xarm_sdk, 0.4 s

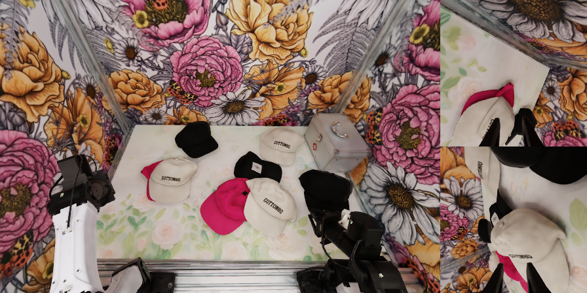R 191 -265 134, 80 25 -55, -54 -11 -83, 26. L 261 442 210, 56 30 -77, 68 36 64, 26. Camera -61 58 795, 64 -1 -76, -1 -100 0
right.set_servo_cartesian([191.2, -264.6, 134.2, -123.4, 2.4, -74.5])
right.set_gripper_position(241)
left.set_servo_cartesian([261.4, 442.2, 210.1, 140.6, 0.0, 117.9])
left.set_gripper_position(240)

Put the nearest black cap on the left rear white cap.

right.set_servo_cartesian([190.1, -298.8, 132.6, -116.8, 0.6, -69.0])
right.set_gripper_position(238)
left.set_servo_cartesian([261.7, 441.8, 210.9, 140.3, 0.0, 117.7])
left.set_gripper_position(241)
